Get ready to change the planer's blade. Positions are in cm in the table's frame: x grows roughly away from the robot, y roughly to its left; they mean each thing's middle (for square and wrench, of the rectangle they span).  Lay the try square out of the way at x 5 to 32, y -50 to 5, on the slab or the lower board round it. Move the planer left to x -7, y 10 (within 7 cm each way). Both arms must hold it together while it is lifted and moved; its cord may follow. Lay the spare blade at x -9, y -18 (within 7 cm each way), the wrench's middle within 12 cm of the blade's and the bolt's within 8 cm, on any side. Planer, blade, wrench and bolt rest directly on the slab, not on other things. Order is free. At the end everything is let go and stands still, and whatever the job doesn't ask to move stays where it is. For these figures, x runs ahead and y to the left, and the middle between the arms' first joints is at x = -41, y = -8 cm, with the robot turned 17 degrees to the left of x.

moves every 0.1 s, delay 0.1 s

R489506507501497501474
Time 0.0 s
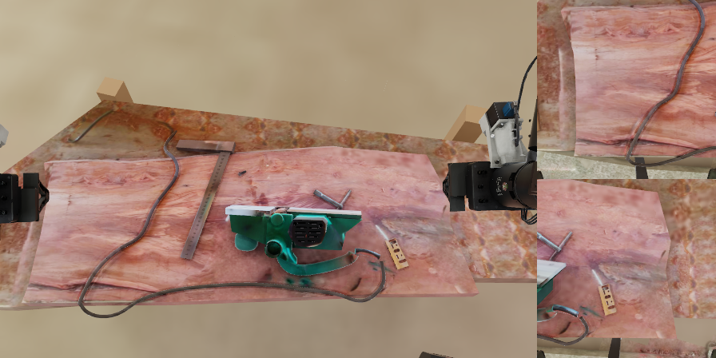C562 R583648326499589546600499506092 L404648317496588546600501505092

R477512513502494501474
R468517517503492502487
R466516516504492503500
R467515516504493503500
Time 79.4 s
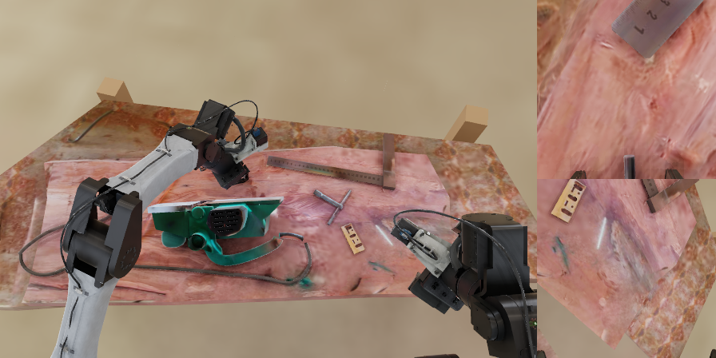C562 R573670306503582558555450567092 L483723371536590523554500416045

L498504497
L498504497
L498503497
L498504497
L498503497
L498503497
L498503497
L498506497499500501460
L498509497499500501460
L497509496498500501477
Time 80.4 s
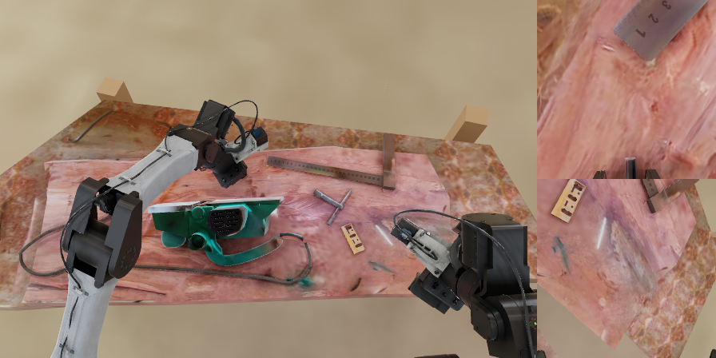C562 R573670306503582558555450567092 L484723371536590524555501416017

L497508495497500501491
L497508495497500501491
L497507496498500501491
L497505496
L497503495497500501491
L497504496
L498503496
L498503497
L498503497
L498503497
L498503497
L498503497
L498502498
L499502498
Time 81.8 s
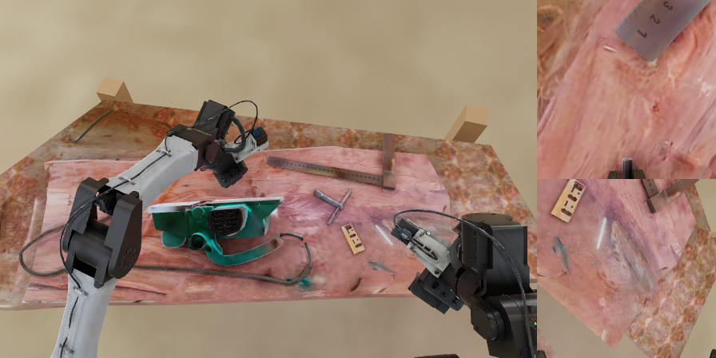C562 R573670306503582558555450567092 L484723371536590524555501416010

L499502499
L499502499
L499502500
L499502500
L500502500
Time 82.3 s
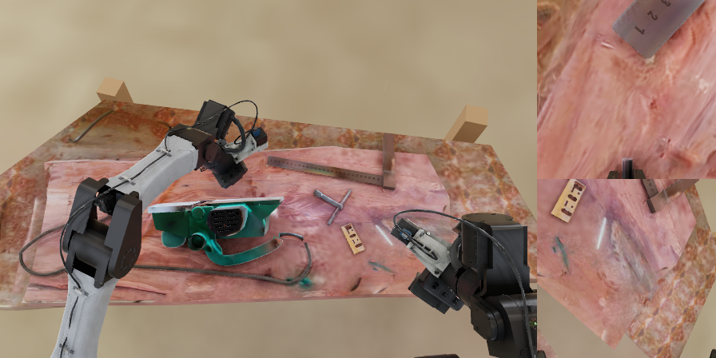C562 R573670306503582558555450567092 L483723371536590524555500416010

L499502500
L499502500
L500502500
L500502500
hold
R503500499500502500500 L502487500
R506500498500503500500 L505472501
R507500498500504500500 L508461505
R508500497500505500500 L516449510507500498491
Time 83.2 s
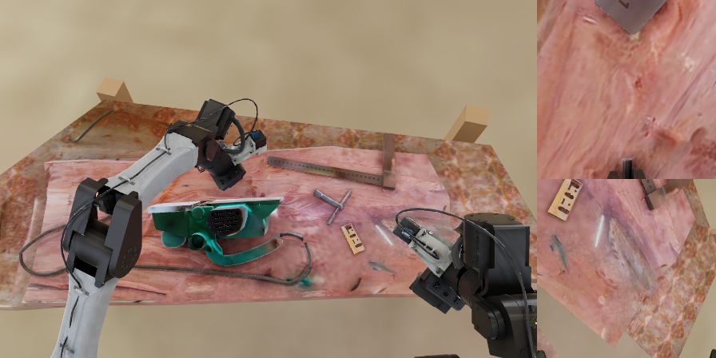C562 R575670306504582558556450566092 L482723367533593516555495417010

R509500496500505500500 L524437512510499496491
R509500496500504500500 L525438513511499495491
R509500495500505500500 L529441508511498495491
R510500494500504500500 L530444503510496495491
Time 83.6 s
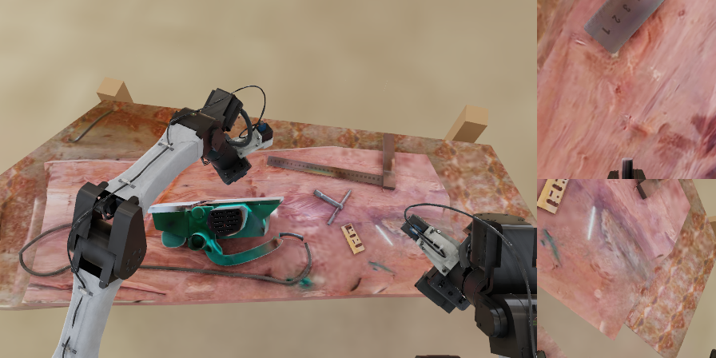C562 R578670306508582557560450562092 L486714366531594515555495417010

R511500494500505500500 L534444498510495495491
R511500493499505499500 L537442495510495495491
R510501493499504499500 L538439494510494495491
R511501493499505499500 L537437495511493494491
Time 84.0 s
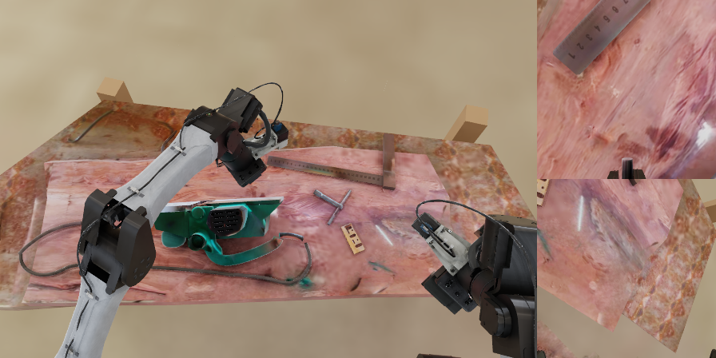C562 R582670305512582557565450558092 L494708361529595515557495418005

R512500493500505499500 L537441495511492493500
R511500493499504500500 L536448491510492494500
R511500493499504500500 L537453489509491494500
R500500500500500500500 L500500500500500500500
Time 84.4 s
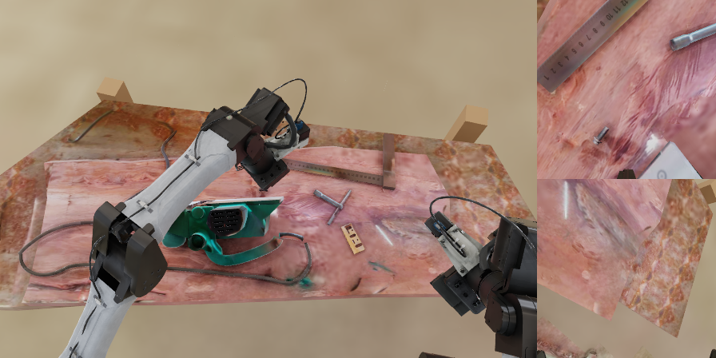C562 R586670304517582555570450552092 L505698356529594519561497421000

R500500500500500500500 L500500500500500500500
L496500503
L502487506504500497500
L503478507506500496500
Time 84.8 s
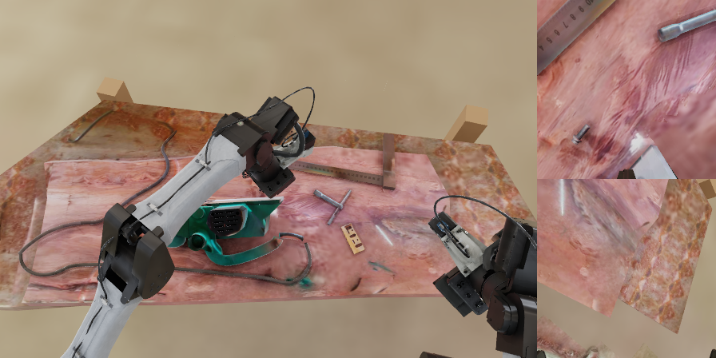C562 R587670303517582555570451551092 L506703353525596514562495422000

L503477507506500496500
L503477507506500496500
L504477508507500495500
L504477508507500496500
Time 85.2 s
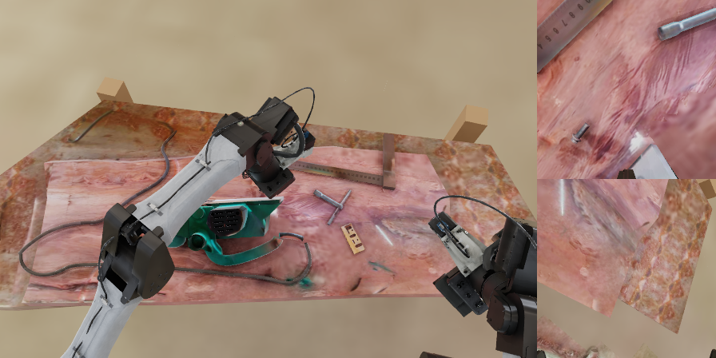C562 R587670303517582555570451551092 L506703353525596514562495422000

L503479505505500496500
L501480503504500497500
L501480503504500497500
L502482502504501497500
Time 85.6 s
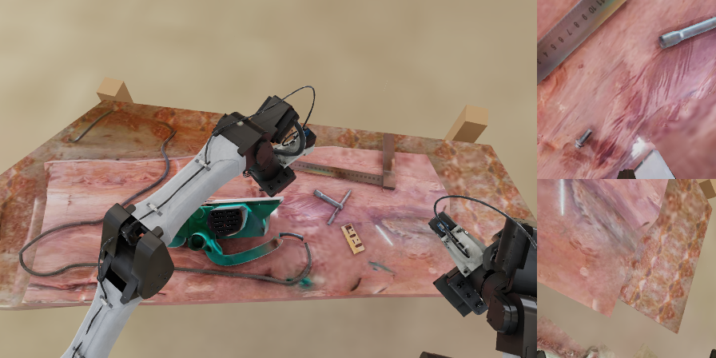C562 R587670303517582555570451551092 L506702354526595516562496422000

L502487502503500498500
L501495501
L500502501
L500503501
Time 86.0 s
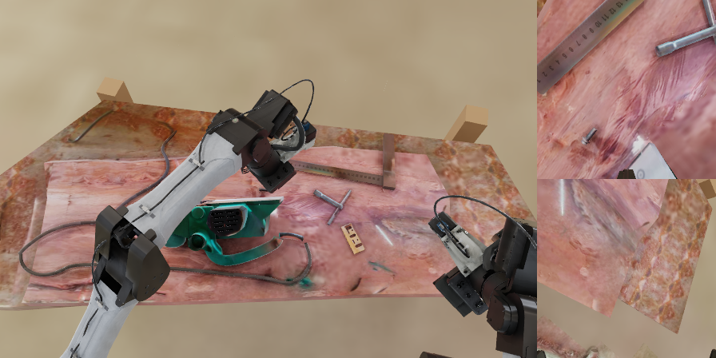C562 R587670303517582555570451551092 L507697354529594519562497421000

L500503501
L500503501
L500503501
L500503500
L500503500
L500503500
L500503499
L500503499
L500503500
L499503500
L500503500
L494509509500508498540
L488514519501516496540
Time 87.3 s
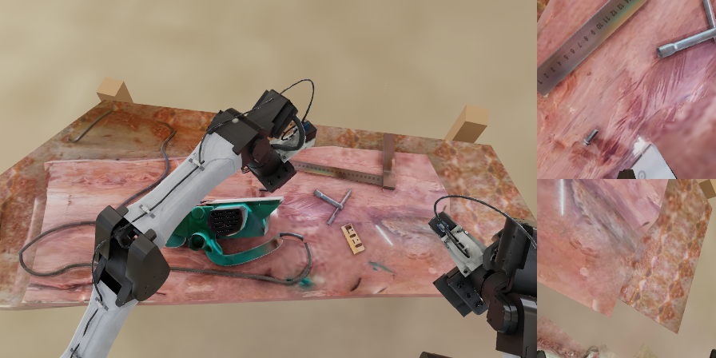C562 R587670303517582555570451551092 L507697355529594520561498421008

L484521522502522494527
L482530522501525493505
L487538511499528494500
L493544501498531494500
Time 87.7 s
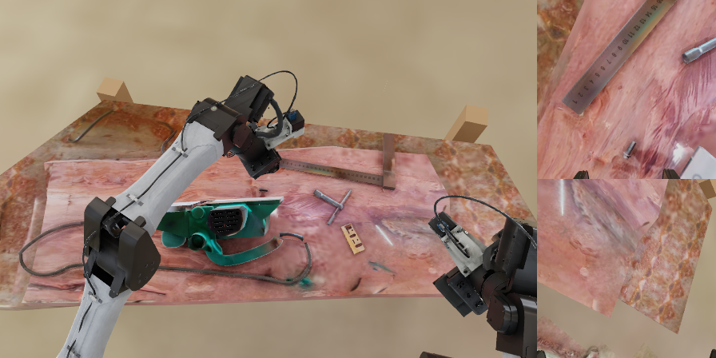C562 R587670303517582555570451551092 L501698364539590521548499412042

L497546495498531493500
L498543491498530492500
L498534490498523494500
L498529489498521494500
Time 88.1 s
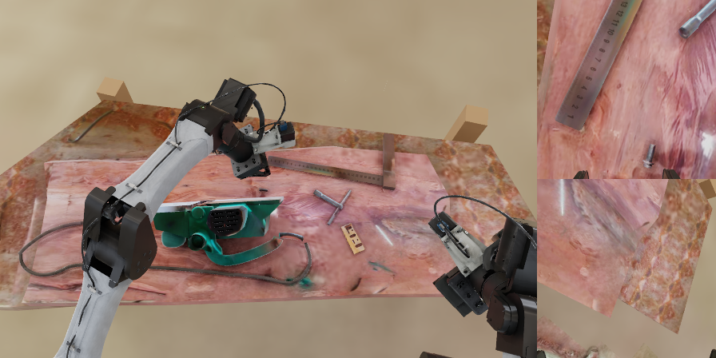C562 R587670303517582555570451551092 L498706366548587511524499403042

L499527489498519494500
L499528490498518494500
L498527490496513496500
L498527490496512496500
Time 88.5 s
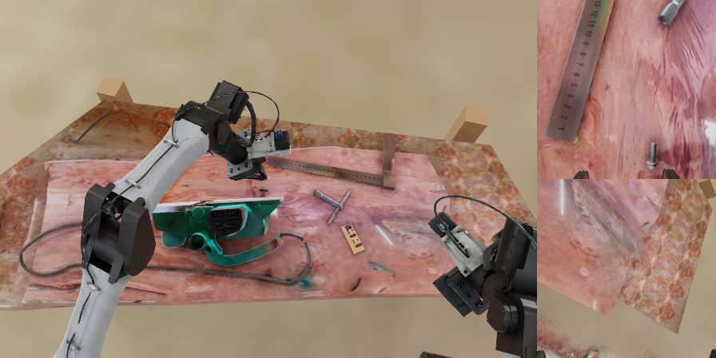C562 R587670303517582555570451551092 L498709365553585505507501400042

L498525489496512496500
L497524488496513495500
L495525488496513495500
L495525488495512496500
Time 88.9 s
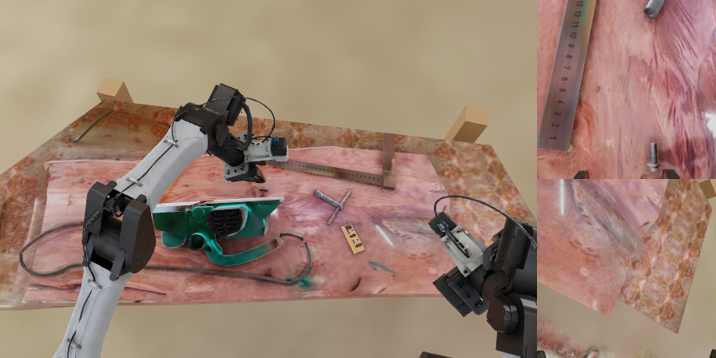C562 R587670303517582555570451551092 L497712365556583501497503400042

L497522488494509497500
L499519490495506497500
L502512494496504497500
L501509495496502497500
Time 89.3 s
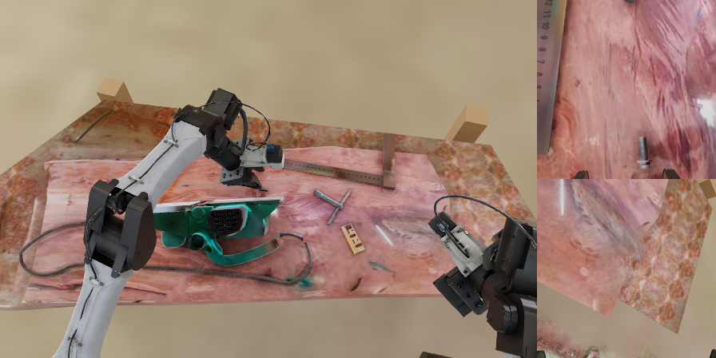C562 R587670303517582555570451551092 L496716363557582495490501401042

L501509496496502497500
L501509496496501498500
L500508496497501498500
L500505498
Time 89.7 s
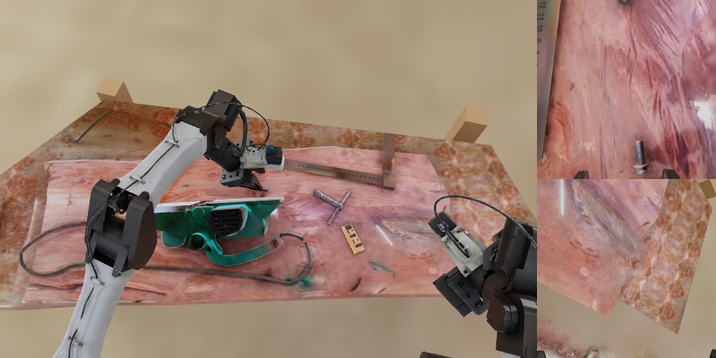C562 R587670303517582555570451551092 L496717362558581493488500401042

L500502498
L500503498
L499503498
L499503499
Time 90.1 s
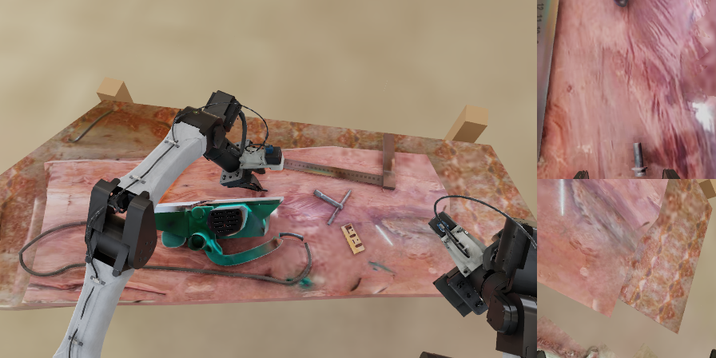C562 R587670303517582555570451551092 L496717362559580492488499401042

L499503499
L499503499
L499503499
hold
hold
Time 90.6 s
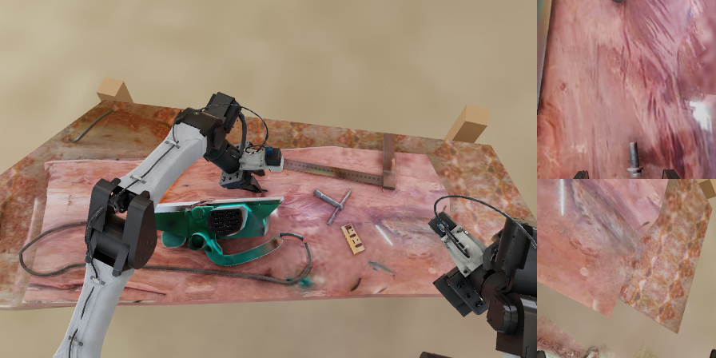C562 R587670303517582555570451551092 L496718361559580491488498401042

hold
L500503501
L500507501500501501500
L499510501
L500511501500502501500
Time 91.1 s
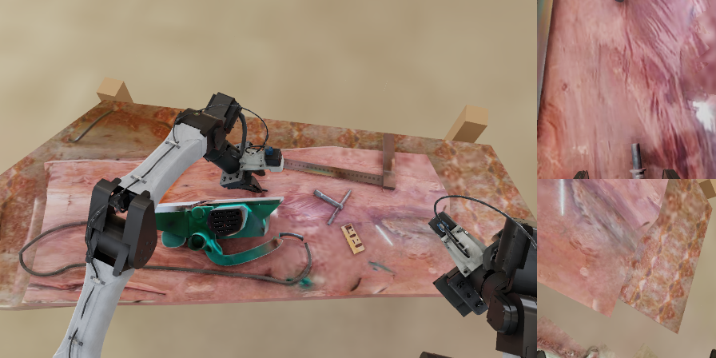C562 R587670303517582555570451551092 L496719361559580491487498401042

L500506502
L500502503
L501501504
L501503504
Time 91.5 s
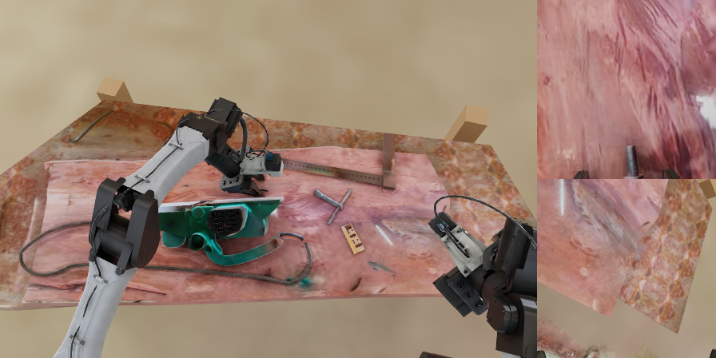C562 R587670303517582555570451551092 L496722361558581489486497401042

L500506503
L500506501
L499505500
L499505499
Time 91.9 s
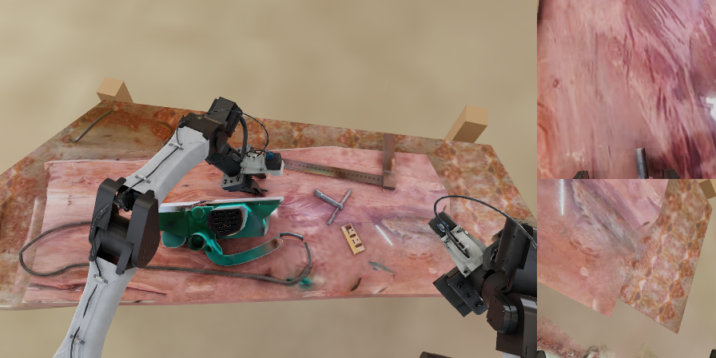C562 R587670303517582555570451551092 L496723362559580491486499401042

L499505499
L499505499
L499504499
L499504499
L499504499
L499504499
L499504499
L499504499
L499504499
L499504499
L499507499499500500460
L499510499499500500460
L498511498499500501481
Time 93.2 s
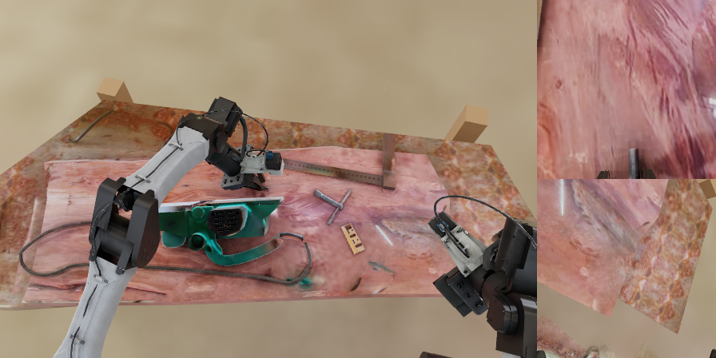C562 R587670303517582555570451551092 L497723362560580491486500401014

L498510497499500502491
L498510497499500503491
L498510497499500504491
L497509497499500504491
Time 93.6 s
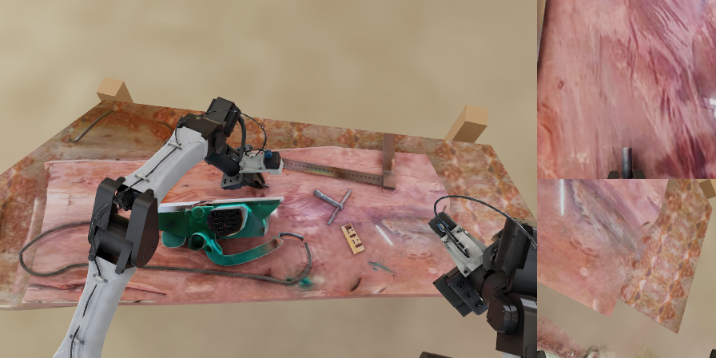C562 R587670303517582555570451551092 L497723362561579491486500401009

L497506498499500503491
L497503498499500503491
L498502499
L499502499
L498502500
L498502500
L498502500
L499502500
L498502500
L498502500
L498502500
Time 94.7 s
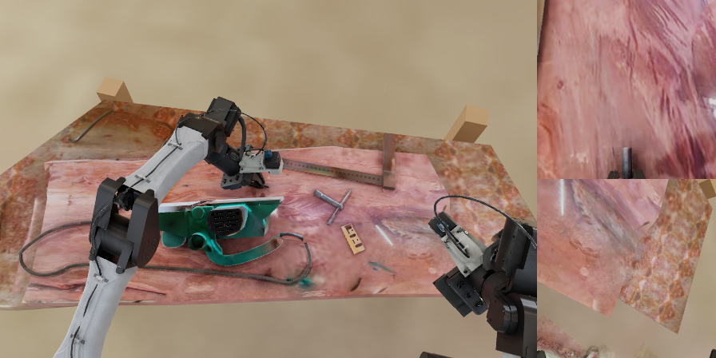C562 R587670303517582555570451551092 L497723362561579491486499401009

L498502500
L498502500
L498502500
L498502500
L503482503501497502491
L508462505500495502491
L516449506502491500491
L527437507505488495491
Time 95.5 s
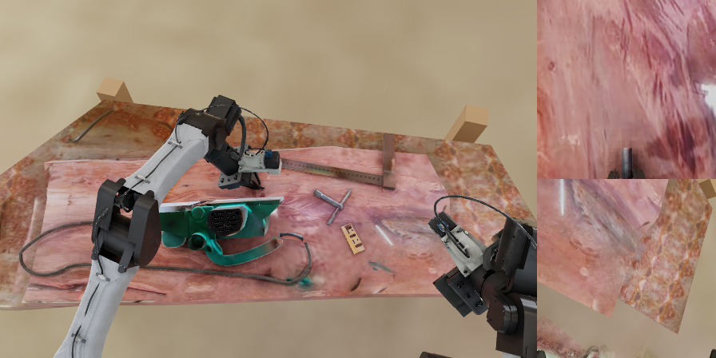C562 R587670303517582555570451551092 L494722362554584489489494401009

L536428501505484491491
L533428501507487490491
L525431499506492489491
L526426498506489488491
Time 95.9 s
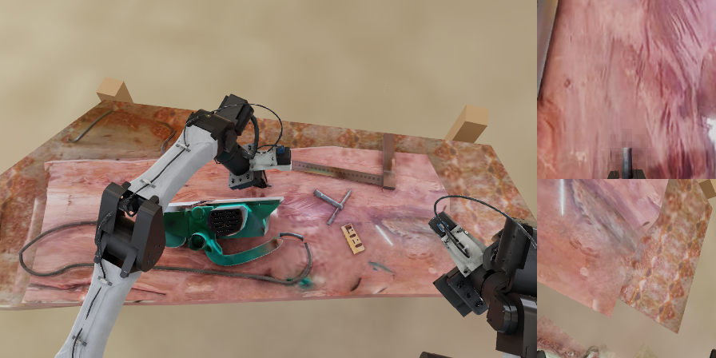C562 R587670303517582555570451551092 L499719361550586495502493400009

L530422497507483488491
L529425494506486488491
L525429494505492488491
L526427494505489488491
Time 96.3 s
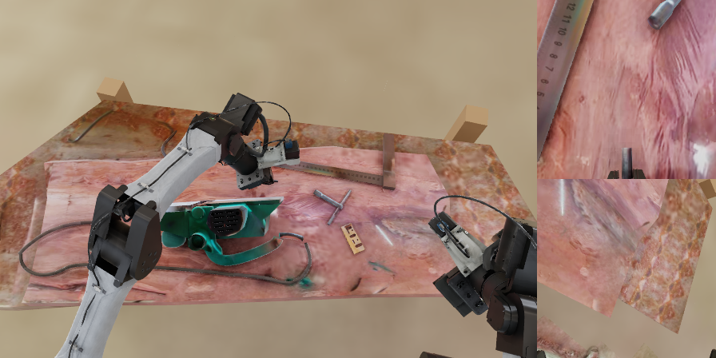C562 R587670303517582555570451551092 L503713361550587504515496401009

L529425492506484488491
L528426492507487488491
L525429491506492487491
L526427491506489487491
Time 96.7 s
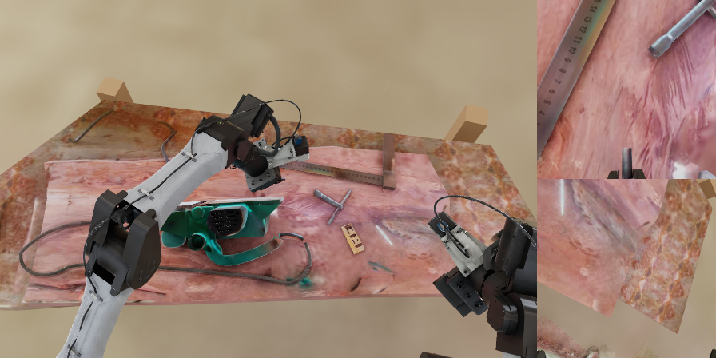C562 R587670303517582555570451551092 L507708359548587511527497404009

L530430487506483488491
L529433486506486488491
L534430480506485487491
L525435487506489487491
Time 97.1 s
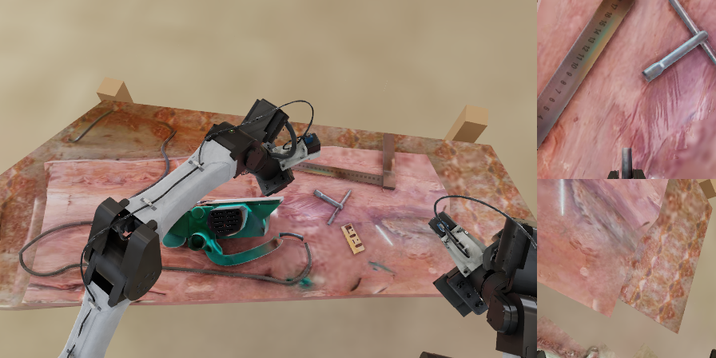C562 R587670303517582555570451551092 L512704357544588519540500409009

L527441483505485487491
L532444477505483487491
L538447469505480487491
L541447466505479487491
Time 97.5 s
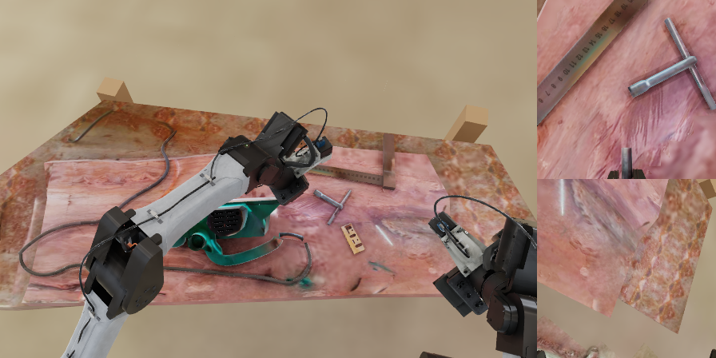C562 R587671303517582555570451551092 L518703352540588528554502416009

L538450467505479486491
L534453470506478486491
L528458471505479486491
L526462470505480486491
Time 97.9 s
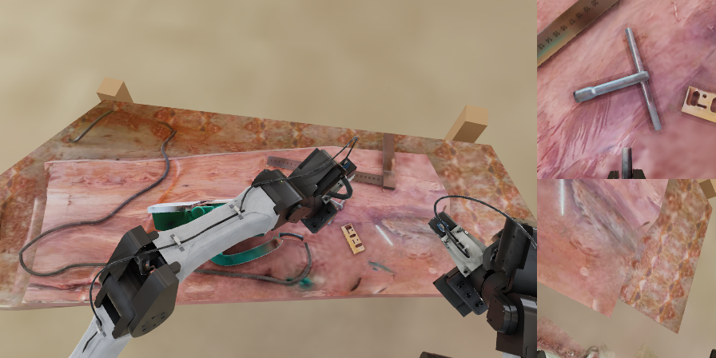C562 R587671303517582555570451551092 L529705341532587537568506427009

L523467470504483485491
L522470470504485485491
L520473470504486485491
L521473470504487485491
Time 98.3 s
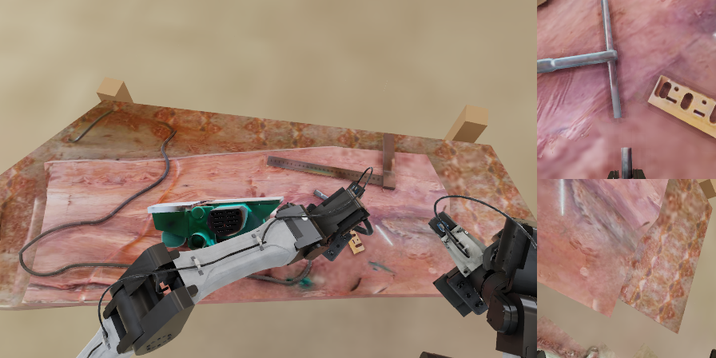C562 R587671303517582555570451551092 L533711331524586544579509439009

L521478472503488485491
L521483475502490485491
L518479484502493485491
L515486489501495487491
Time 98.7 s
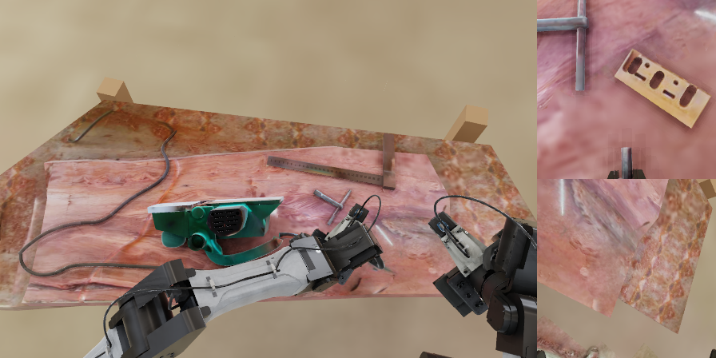C562 R587671303517582555570451551092 L536716323522584550585509448009

L514491492500496488491
L514495491500497489491
L514493490499499490491
L513494491498500491491
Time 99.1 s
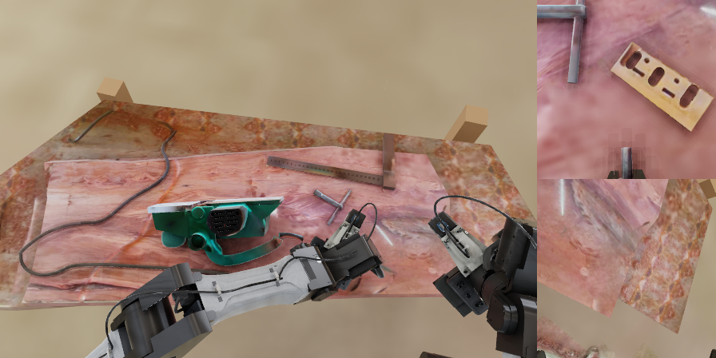C562 R587671303517582555570451551092 L537720322521582553588508452009

L514492493499501491491
L515491494499501490491
L514491493499501491491
L513492492498502492491
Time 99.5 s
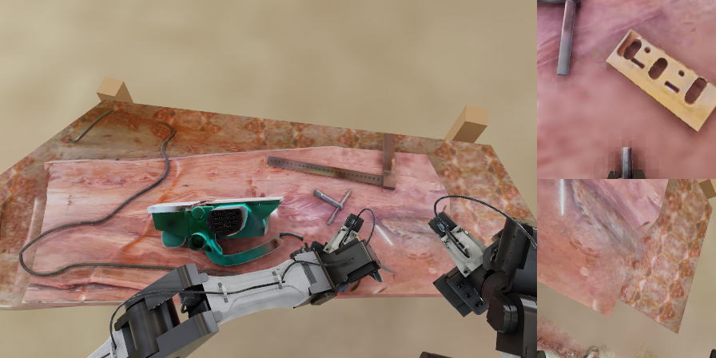C562 R587671303517582555570451551092 L537723322522582554588507453009

L513495492498502492491
L512498491497502493491
L511500490496502493491
L510500489496503494491
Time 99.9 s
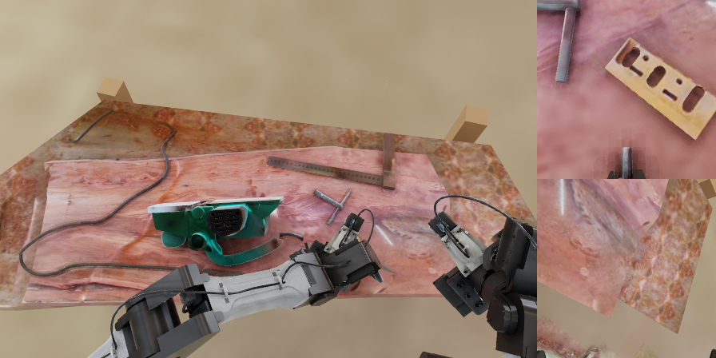C562 R587671303517582555570451551092 L538723323523580555589507454009

L510500489496503494491
L509500488495503495491
L509500488495503495491
L509500488495503495491
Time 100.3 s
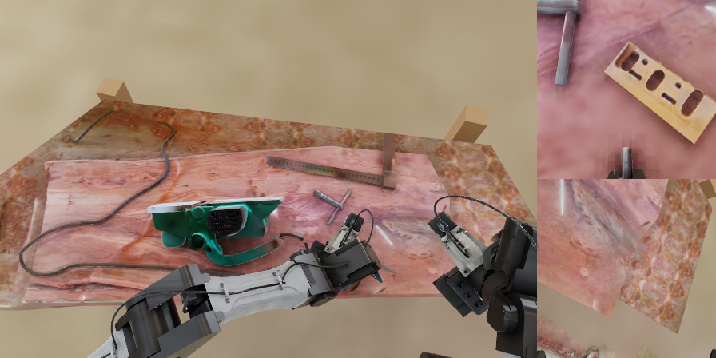C562 R587671303517582555570451551092 L538723323523579556589506454009

L509500488495503495491
L508500488495503495491
L507500489495503496491
L506500489495503497491
L505500490496503498491
